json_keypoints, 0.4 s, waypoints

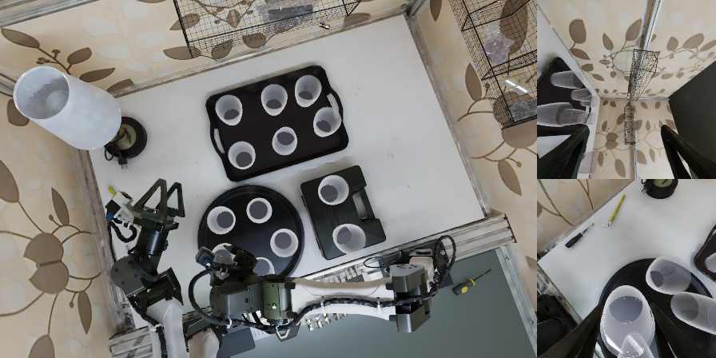R 182 215 144, 46 46 -76, 67 -74 -5, 62. L 376 255 290, 83 -56 4, -2 4 100, 94. Camera 254 64 974, 11 -3 -99, -29 -96 0
{"right": {"points": [127.2, 159.5, 235.3, 155.1, 245.2, 146.1, 209.8, 184.4, 142.4]}, "left": {"points": [276.7, 322.0, 285.0, 374.8, 257.5, 347.5, 377.6, 252.6, 233.2]}}

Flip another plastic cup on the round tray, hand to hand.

{"right": {"points": [122.8, 175.6, 180.0, 166.0, 238.7, 85.2, 193.7, 207.6, 86.2]}, "left": {"points": [276.8, 322.2, 285.3, 374.8, 257.4, 347.7, 377.4, 252.6, 233.2]}}
